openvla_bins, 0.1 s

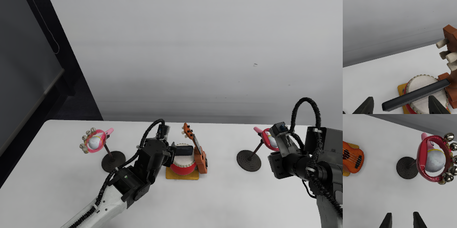R 333 141 571, 3 6 100, 97 -25 -1, 24. L -27 107 672, 24 -38 89, 95 26 -15, 64. Camera 840, 0 -67 -74

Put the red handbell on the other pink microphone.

128 128 128 128 128 128 65 128 128 128 128 128 128 175
